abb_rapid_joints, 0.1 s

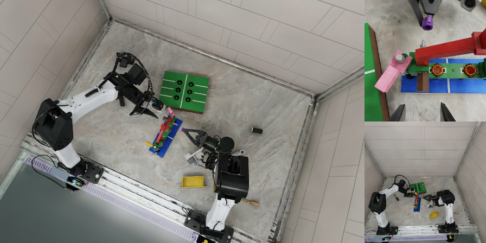R joints 13 126 38 83 -71 -109, 325 -68 84, 10 99 -5, 22 -7 -97, 31. L joints -16 109 80 -47 44 71, 341 77 121, -5 -71 -70, -100 7 0, 34. Camera 128 -128 1012, 24 10 -97, 40 -92 0
T_ROB_R: MoveAbsJ [12.7,126.2,37.5,82.8,-71.5,-109.2], vmax, fine, tool0;
T_ROB_R: g_MoveTo 31.2;
T_ROB_L: MoveAbsJ [-16.3,109.3,79.9,-46.8,44.0,71.0], vmax, fine, tool0;
T_ROB_L: g_MoveTo 34.5;

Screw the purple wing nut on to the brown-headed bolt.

T_ROB_R: MoveAbsJ [15.3,128.1,39.5,85.9,-68.3,-108.8], vmax, fine, tool0;
T_ROB_R: g_MoveTo 0.0;
T_ROB_L: g_MoveTo 34.1;
